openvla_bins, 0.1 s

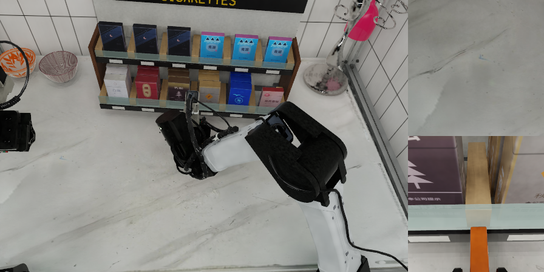R -34 -40 888, 2 -46 89, 100 7 1, 24. L -367 1 628, -6 12 99, 100 0 6, 71. Camera 742, 5 -59 -80

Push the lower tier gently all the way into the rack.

129 122 132 128 128 128 36 128 128 128 128 128 128 200
